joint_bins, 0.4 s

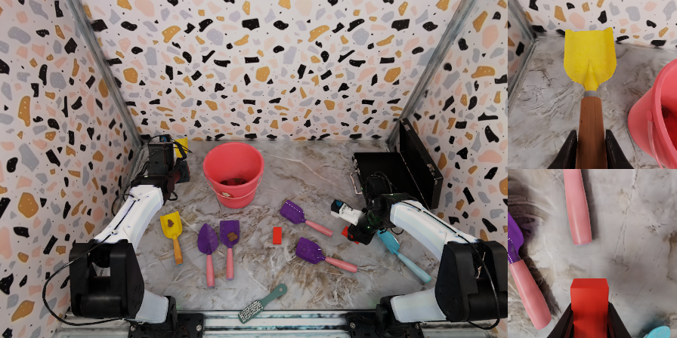R joints 5 83 49 -49 -7 -46, 253 -265 72, 14 14 -98, 77 -63 2, 29. L joints -1 84 62 -19 -5 -8, 425 312 210, 77 7 -63, 14 -99 6, 23. Camera -138 67 871, 65 -1 -76, -1 -100 0

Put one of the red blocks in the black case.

128 129 127 129 128 128 0 133 157 102 188 142 145 0
